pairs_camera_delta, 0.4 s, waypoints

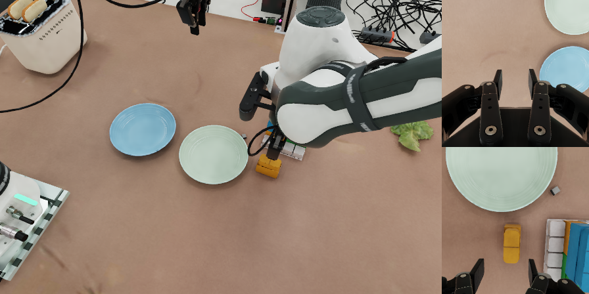R 137 1 707, -3 55 84, 39 -77 52, 58. L -57 -302 701, 0 53 85, -40 78 -49, 37. Camera 719, 0 -55 -84

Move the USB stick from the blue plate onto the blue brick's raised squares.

R: position x=-4 y=+3 z=+14 rotation rx=-0.2 ry=+1.7 rz=-0.5 grip=+1 | L: position x=-1 y=+4 z=-12 rotation rx=-1.4 ry=-0.1 rz=-0.3 grip=-1
